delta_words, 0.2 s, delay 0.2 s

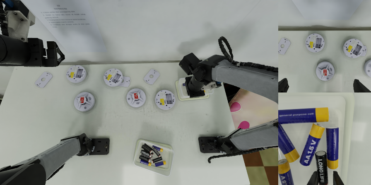R 267 600 212, 16 99 -1, 9 -3 -100, 22. L -283 317 227, -3 87 49, 100 2 2, 93. Camera 624, 0 94 33, 100 0 0

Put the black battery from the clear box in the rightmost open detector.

R right 1 down 1 away 5 tipaway 1 ccw 1 open 1
